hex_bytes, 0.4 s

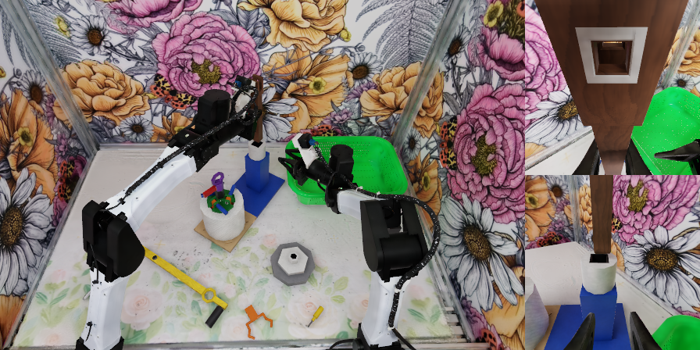R 70 681 653, -78 11 62, 61 -7 79, 33. L -20 541 684, 52 26 82, 84 0 -53, 22. Camera 876, 0 76 65, 100 0 0

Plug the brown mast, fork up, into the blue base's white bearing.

800800800800800800A3885B7D27CD80381280AFFF
